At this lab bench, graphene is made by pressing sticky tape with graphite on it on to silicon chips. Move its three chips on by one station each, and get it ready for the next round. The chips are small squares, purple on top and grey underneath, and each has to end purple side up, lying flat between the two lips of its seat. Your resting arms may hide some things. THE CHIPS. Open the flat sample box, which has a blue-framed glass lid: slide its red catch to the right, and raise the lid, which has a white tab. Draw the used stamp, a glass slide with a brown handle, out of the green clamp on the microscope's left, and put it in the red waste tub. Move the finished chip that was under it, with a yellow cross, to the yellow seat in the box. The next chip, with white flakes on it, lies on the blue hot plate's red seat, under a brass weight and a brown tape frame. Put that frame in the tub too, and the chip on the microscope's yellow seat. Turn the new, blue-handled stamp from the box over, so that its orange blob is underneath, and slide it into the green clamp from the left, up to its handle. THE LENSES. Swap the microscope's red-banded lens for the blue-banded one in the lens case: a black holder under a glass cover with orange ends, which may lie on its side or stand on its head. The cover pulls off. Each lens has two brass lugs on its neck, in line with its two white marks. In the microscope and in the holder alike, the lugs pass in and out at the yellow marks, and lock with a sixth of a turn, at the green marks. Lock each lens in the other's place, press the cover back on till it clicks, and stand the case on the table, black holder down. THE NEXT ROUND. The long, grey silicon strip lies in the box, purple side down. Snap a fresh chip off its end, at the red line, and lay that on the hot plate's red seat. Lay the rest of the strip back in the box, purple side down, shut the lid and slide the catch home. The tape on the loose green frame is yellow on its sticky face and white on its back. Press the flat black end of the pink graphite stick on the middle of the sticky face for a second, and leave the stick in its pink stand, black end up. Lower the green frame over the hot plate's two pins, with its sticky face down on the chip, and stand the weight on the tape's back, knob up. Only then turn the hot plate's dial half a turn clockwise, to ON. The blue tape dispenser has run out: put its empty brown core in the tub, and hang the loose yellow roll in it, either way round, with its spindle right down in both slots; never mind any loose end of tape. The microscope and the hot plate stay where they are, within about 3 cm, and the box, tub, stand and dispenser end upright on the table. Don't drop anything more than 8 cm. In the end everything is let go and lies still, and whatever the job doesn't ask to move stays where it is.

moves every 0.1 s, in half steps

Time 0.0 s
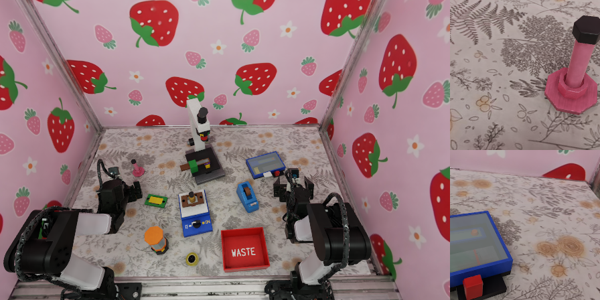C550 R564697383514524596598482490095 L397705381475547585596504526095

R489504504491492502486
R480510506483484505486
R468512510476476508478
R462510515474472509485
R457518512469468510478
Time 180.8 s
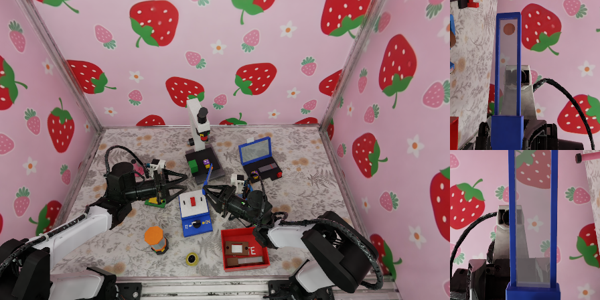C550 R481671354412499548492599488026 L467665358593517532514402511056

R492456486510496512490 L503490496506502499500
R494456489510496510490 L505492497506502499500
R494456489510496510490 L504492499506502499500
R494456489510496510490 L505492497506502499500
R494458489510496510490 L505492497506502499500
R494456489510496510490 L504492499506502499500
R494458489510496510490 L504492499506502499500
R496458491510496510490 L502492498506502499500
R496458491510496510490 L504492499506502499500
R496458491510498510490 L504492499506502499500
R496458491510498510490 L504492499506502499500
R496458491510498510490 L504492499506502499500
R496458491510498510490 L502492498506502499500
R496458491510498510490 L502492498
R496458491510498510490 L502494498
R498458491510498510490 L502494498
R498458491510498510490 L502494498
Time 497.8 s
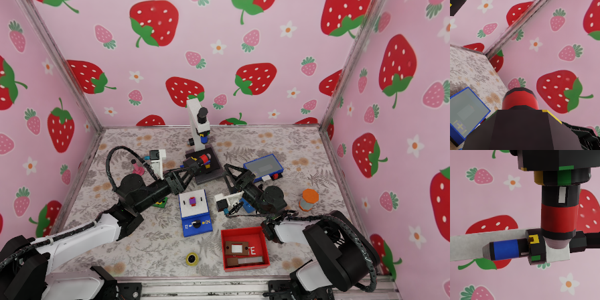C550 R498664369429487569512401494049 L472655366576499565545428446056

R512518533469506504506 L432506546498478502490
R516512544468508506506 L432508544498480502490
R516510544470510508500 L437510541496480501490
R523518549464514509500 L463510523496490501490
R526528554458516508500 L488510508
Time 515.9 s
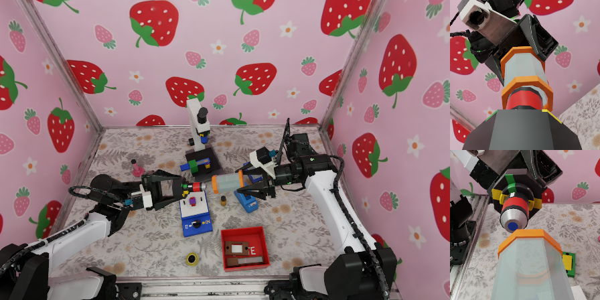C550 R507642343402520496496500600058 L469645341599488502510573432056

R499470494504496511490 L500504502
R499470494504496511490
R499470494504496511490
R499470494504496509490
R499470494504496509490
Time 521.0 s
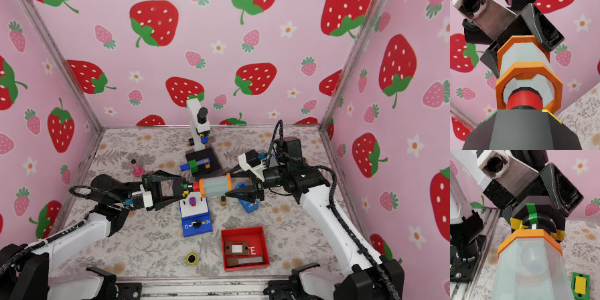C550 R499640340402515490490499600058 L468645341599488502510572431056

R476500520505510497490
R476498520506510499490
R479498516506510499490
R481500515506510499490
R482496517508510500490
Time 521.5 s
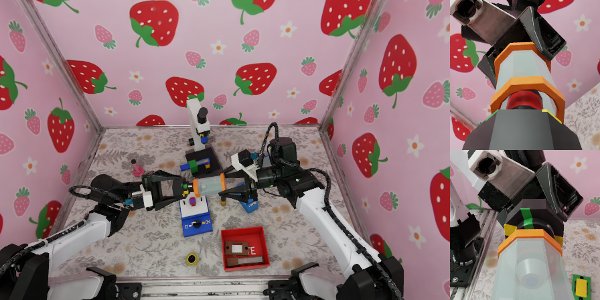C550 R494641340402515492492501600058 L468645341599488502510572431056

R481496515508508500490
R481498515508508500490
R481500517506508499490
R484502517507508497490
R490500519507508497490
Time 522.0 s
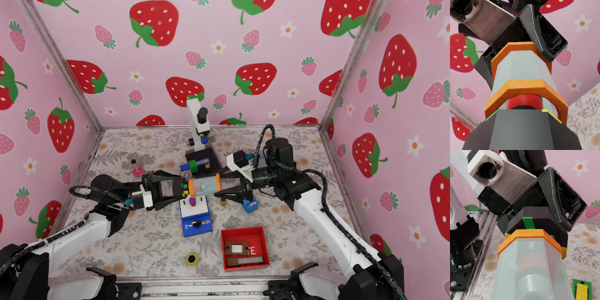C550 R491640339402515491491500600058 L468645341599488502510572431056

R494502519506508499490
R494500519506508499490
R495502517504508499490
R495502517504508499490
R495502517504508499490
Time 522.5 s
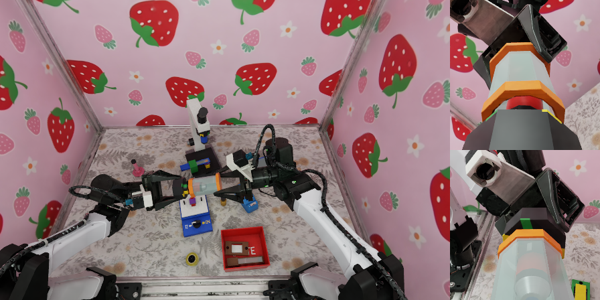C550 R491640340401515492492500600058 L468645341599488502510572431056

R495504515505508497490
R495504515505508497490
R495504515507506497490
R497504516506506499490
R497504516504506499490
R497504516504506499490
R497502516506506499490
R497504516504506499490
R497504516504506499490
R497504516504506499490
R497502516506506499490
R497502516506506499490
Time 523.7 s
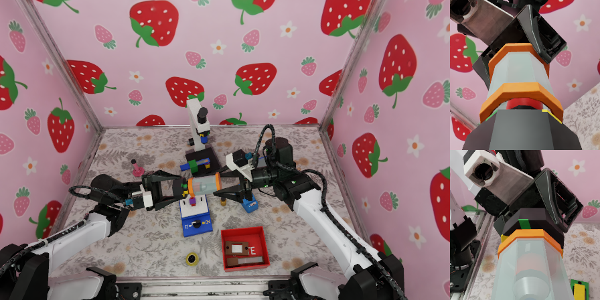C550 R491640340401515493492499600058 L468645341599488502510572431056

R497504514504506499490
R497504514504506499490
R497504514504506499490
R497504514504506499490
R497504514504506499490
R498504512502506498490
R498504512502506498490
R498502512502504498490
R498502512504504499490
R498502512504504499490
R497504516505506497490
R496506522507510497490
R496506520507510497490
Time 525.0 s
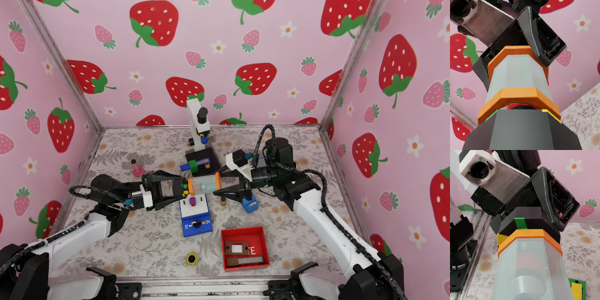C550 R491640341401515494494499600058 L468645341599488502510572431056

R497506518507508497490
R496502509504504499490
R497500504502500500490
R497500504
R497500504
R497500504
R497500504
R497500504
R497500504
R497500504
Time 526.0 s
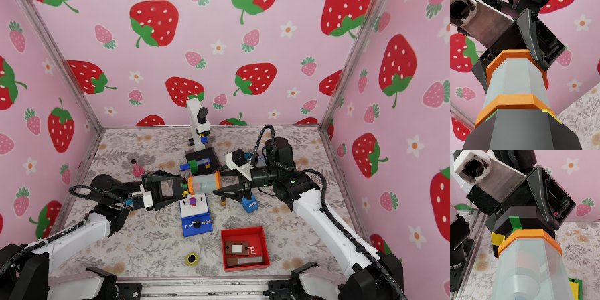C550 R491641342401516495495498600058 L468645341599488502510572431056

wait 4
R500498498
R501498494
R502498490
R502498488
R504498489
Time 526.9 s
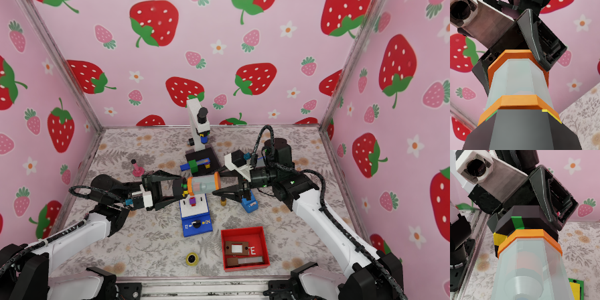C550 R490641341401516494494498600058 L468645341599488502510572431056

R504494491
R505494495
R505496495
R503496496
R503496496
R505496497
R505496497
R505496497
R505496497
R505496497
R503498496
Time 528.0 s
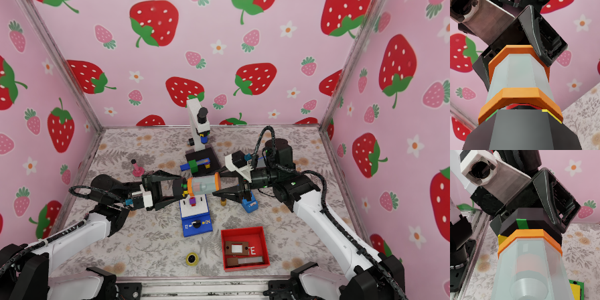C550 R491640340401515494494497600058 L468645341599488502510572431056

hold
hold
R502506502
R502506502
hold
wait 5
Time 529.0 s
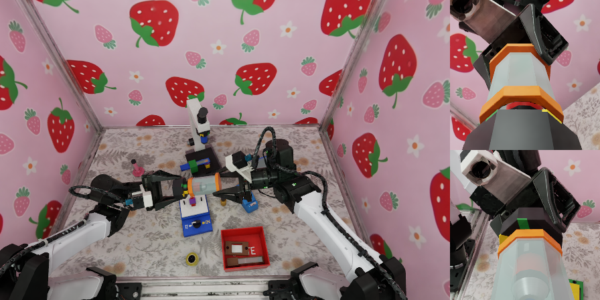C550 R491640340401516495494497600058 L468645341599488502510572431056

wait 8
R498498502
R494500501
R496500501
R495500503
R496498501
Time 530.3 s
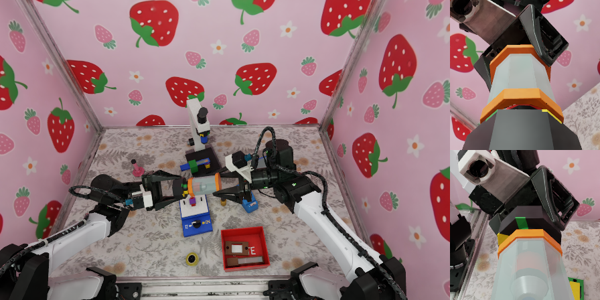C550 R491641340401516495495498600058 L468645341599488502510572431056

R496498501
R496498501
R496498501
R496498501
R496498501
R498498502
hold
hold
R497498504
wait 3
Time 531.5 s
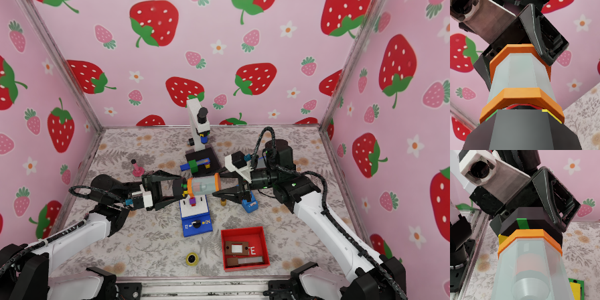C550 R490640340401516495495498600058 L468645341599488502510572431056

hold
R499500504
R499502504
hold
hold
